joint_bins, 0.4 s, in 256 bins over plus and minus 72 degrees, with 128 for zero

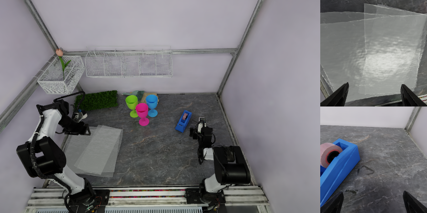R joints -2 89 20 44 4 -3, 380 -332 67, 91 -10 -41, -8 -99 7, 91. L joints 20 99 87 -78 9 28, 306 386 140, 7 -16 -98, -14 -98 15, 79. Camera -114 -67 887, 64 -1 -77, -1 -100 0

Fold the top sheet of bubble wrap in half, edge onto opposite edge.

128 128 128 128 128 128 255 120 124 135 124 121 116 254
